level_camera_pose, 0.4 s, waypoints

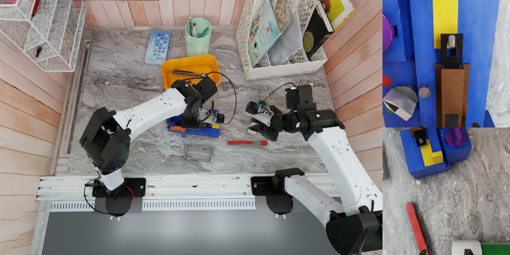R 215 681 227, -52 82 23, 39 -1 92, 29. L 3 742 258, 10 99 1, -14 2 -99, 35. Camera 808, -1 95 30, 100 1 0
R554670307448582523539499592029 L501685314510599501486502401035

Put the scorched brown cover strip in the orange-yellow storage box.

L500687314508600499486500401029
